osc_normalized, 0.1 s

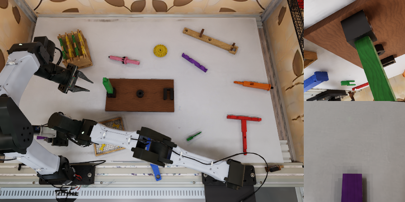R 148 406 15, -6 86 -50, 100 8 1, 28. L 316 222 140, -4 -67 -74, 87 -39 30, 31. Camera 7 -18 856, 33 0 -94, 0 -100 0

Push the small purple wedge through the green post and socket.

[0.000, 0.000, 0.000, 0.000, 0.000, 0.000, 0.45, 0.000, 0.000, 0.000, 0.000, 0.000, 0.000, 0.41]
